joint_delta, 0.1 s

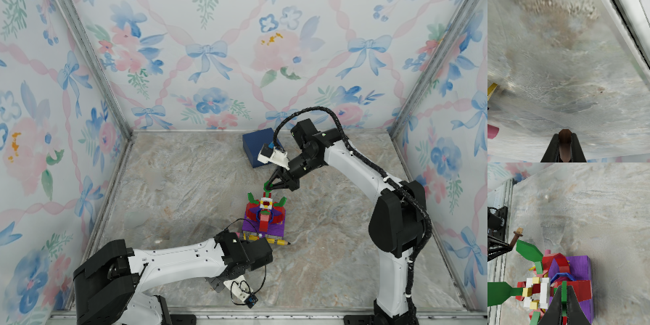R joints 25 118 107 -64 -47 -42, 350 -3 173, -16 73 -66, 92 -13 -37, 3. L joints -65 82 51 -63 -18 69, 135 139 65, 24 20 -95, -71 71 -3, 12. Camera -119 70 881, 62 0 -78, 0 -100 0

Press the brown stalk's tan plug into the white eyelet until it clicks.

R499502509492493500497 L530460584408531503494
